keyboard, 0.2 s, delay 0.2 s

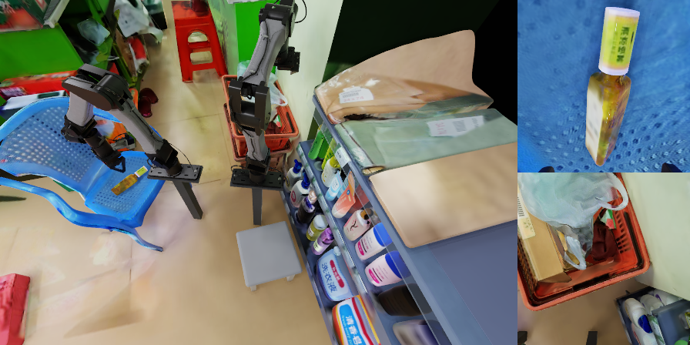R 70 480 770, 6 88 47, 100 -2 -10, 92. L -601 805 579, 7 100 -6, 79 -9 -60, 65. Camera 786, 0 83 56, 100 0 0

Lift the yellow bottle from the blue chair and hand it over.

L> f4 x1
